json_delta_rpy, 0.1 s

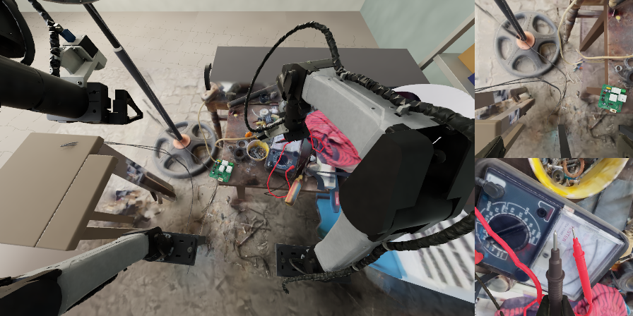R 372 -159 122, 6 -16 -99, 97 24 2, 10. L 277 278 318, 48 0 -88, 2 -100 1, 93. Camera 66 -18 574, 43 7 -90, 9 -100 -3

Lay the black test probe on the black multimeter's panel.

{"right": {"position": {"x": 0.1, "y": -0.4, "z": -1.9}, "grip": 0.00}}
